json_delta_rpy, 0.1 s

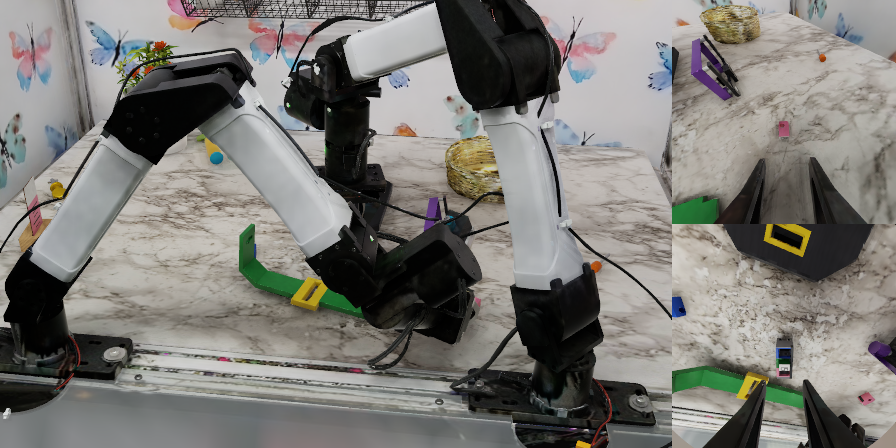R 245 -33 71, 1 1 -100, 24 -97 -1, 37. L 137 -188 34, 76 -42 -50, -49 -87 0, 40. Camera -722 -154 617, 87 12 -48, 14 -99 0

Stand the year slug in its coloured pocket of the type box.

{"right": {"position": {"x": -0.5, "y": -0.6, "z": -1.7}, "rotation": {"roll": -0.1, "pitch": 0.1, "yaw": 0.0}}, "left": {"grip": 0.44}}
